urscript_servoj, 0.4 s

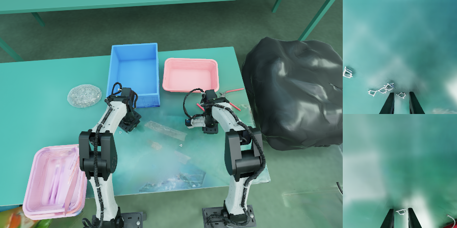R joints 5 121 86 -56 0 -79, 386 -196 13, -1 0 -100, 100 -10 -1, 18. L joints -7 129 100 -62 0 -55, 422 176 13, -2 0 -100, 74 -67 -1, 19. Camera 47 -16 899, 44 -1 -90, -6 -100 -2
servoj([0.0863, 2.1108, 1.5035, -0.9766, 0.0044, -1.3841]) # right
rq_move(207) # right
servoj([-0.1298, 2.2555, 1.7406, -1.0742, 0.0026, -0.9637]) # left
rq_move(202) # left

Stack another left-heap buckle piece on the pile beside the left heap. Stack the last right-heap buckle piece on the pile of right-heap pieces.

servoj([0.0871, 2.0636, 1.4969, -0.9685, 0.0102, -1.3834]) # right
rq_move(234) # right
servoj([-0.1292, 2.2111, 1.7313, -1.0653, 0.0097, -0.9637]) # left
rq_move(234) # left
